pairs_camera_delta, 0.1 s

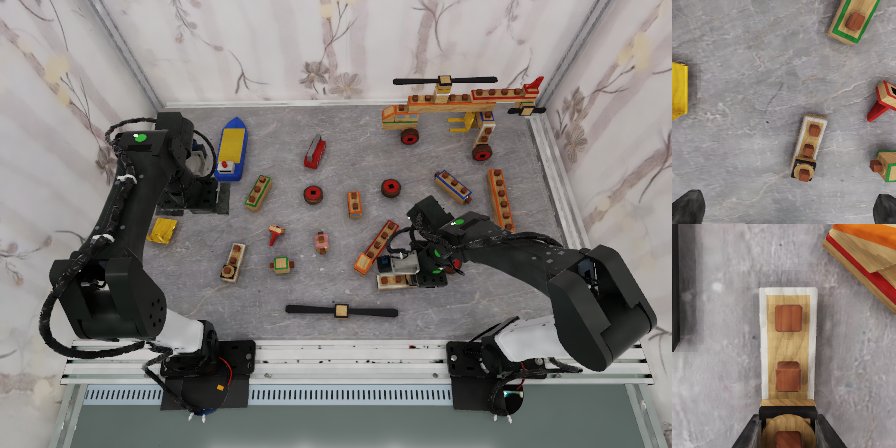R 176 121 887, -24 46 86, -9 -89 45, 30. L -284 -29 824, 2 36 93, 100 -2 -1, 96. Camera 879, -2 -47 -88

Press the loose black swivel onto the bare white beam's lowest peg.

R: position x=-2 y=-3 z=-3 rotation rx=+0.3 ry=-0.5 rz=+0.4 grip=-30 | L: position x=+0 y=+0 z=+0
